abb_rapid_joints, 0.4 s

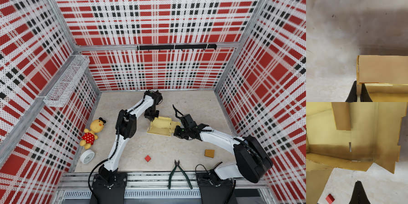R joints 32 82 42 -21 -11 48, 260 -105 77, 31 43 -85, -15 -86 -49, 0. L joints -33 141 130 -85 2 -22, 378 58 68, -11 2 -99, -17 -99 0, 6. Camera -123 35 884, 64 1 -77, 0 -100 -2
T_ROB_R: MoveAbsJ [31.6,81.7,42.1,-20.6,-11.5,47.5], vmax, fine, tool0;
T_ROB_R: g_MoveTo 0.0;
T_ROB_L: MoveAbsJ [-32.9,140.7,129.5,-84.6,2.3,-22.5], vmax, fine, tool0;
T_ROB_L: g_MoveTo 5.5;

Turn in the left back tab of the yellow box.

T_ROB_R: MoveAbsJ [31.6,82.8,41.2,-19.4,-11.1,47.6], vmax, fine, tool0;
T_ROB_L: g_MoveTo 0.0;
